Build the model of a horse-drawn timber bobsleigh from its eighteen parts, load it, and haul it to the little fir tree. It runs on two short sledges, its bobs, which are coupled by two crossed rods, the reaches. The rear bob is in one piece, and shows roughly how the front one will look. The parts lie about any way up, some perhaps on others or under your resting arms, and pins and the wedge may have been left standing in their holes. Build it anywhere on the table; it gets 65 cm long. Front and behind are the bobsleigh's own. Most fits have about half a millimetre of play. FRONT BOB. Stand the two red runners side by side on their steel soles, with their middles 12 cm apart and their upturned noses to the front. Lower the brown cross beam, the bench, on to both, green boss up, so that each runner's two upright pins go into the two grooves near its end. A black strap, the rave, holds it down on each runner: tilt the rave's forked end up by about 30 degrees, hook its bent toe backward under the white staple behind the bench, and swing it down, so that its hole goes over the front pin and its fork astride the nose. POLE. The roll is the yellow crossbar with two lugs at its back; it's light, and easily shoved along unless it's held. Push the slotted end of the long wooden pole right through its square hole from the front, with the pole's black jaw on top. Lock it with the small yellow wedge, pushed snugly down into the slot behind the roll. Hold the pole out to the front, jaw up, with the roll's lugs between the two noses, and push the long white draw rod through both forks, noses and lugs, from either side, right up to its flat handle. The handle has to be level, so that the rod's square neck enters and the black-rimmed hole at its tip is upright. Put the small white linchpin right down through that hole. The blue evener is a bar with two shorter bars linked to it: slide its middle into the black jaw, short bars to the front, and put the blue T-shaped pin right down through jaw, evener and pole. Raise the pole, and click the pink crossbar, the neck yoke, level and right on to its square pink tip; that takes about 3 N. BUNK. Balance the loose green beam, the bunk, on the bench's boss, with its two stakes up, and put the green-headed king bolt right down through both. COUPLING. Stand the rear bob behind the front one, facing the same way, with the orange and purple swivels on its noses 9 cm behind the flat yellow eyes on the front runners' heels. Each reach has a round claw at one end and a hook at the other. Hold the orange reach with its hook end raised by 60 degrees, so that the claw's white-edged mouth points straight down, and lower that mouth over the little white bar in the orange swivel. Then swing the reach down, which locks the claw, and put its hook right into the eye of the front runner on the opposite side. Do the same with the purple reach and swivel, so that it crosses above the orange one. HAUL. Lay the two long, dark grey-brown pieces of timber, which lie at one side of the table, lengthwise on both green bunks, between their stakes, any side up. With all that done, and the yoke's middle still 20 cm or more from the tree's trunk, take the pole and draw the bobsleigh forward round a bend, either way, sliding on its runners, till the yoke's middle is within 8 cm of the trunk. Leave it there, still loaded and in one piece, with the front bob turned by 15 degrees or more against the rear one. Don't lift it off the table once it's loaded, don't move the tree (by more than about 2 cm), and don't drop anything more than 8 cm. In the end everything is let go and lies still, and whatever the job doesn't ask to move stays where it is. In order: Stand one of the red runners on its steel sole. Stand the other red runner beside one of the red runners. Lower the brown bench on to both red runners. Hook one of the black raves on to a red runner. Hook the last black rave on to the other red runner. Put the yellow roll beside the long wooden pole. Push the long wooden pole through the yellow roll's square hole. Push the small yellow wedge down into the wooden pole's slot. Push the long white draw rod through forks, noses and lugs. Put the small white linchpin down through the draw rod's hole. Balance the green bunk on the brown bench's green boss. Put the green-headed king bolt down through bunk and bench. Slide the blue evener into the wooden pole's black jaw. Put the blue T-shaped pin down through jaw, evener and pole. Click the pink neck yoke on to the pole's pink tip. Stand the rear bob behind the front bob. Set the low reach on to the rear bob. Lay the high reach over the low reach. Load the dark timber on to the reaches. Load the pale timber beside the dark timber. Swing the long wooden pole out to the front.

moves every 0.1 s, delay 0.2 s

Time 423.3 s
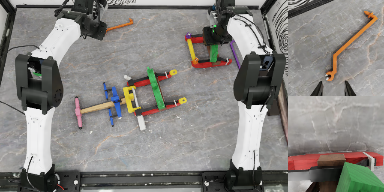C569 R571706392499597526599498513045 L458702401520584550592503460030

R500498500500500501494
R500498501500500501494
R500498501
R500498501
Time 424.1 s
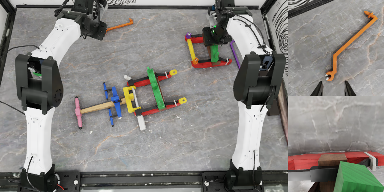C569 R571707391498597526599498513040 L458702401520584550592503460030

R501498501501500500490
R501499501501500500492
R501499501501500500491
R501499501501500499491
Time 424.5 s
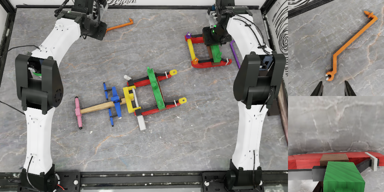C569 R571707391498597525599499513030 L458702401520584550592503460030

hold
hold
R501499501
R502499501
R501499501
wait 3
R502490500
R503481499501499500490
R506476487
R509472475501497501490
R512469459501496501490
R515467453502496501490
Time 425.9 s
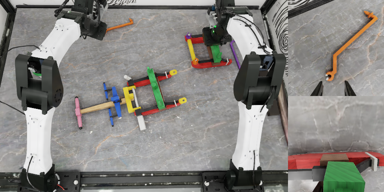C569 R571706390498597525599499514030 L458702401520584550592503460030

R514469452505496501490
R512472453507496502490
R508479456507496502490
R506486459507496502490
